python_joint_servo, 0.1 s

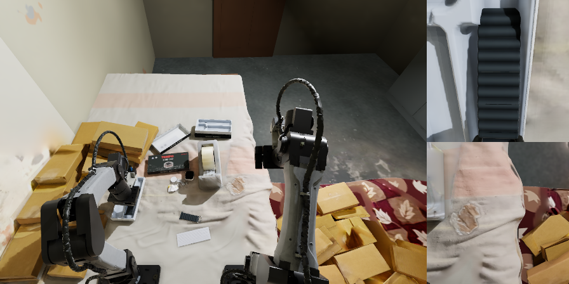R joints -12 77 99 -83 -5 -12, 276 -256 310, 49 -1 -87, 0 -100 2, 93. L joints 11 89 54 -55 0 13, 245 258 43, -1 -1 -100, -3 -100 1, 23. Camera -94 -64 849, 63 -1 -78, 0 -100 1
right.servo_j([-0.217, 1.339, 1.725, -1.452, -0.092, -0.204])
right.gripper.move(0.093)
left.servo_j([0.193, 1.561, 0.939, -0.955, 0.003, 0.224])
left.gripper.move(0.023)

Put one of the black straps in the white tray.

left.servo_j([0.194, 1.584, 0.933, -0.925, 0.003, 0.271])
left.gripper.move(0.018)
